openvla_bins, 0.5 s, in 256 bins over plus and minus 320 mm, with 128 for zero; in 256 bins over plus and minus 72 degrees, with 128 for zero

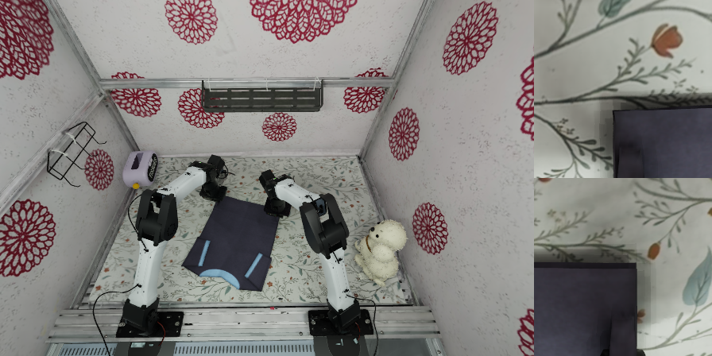R 47 158 983, 5 54 84, 96 19 -18, 11. L -221 99 1035, 4 52 85, 96 21 -17, 11. Camera 875, 0 -65 -76

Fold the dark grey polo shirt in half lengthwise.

136 110 118 160 134 123 0 125 109 120 159 135 123 0
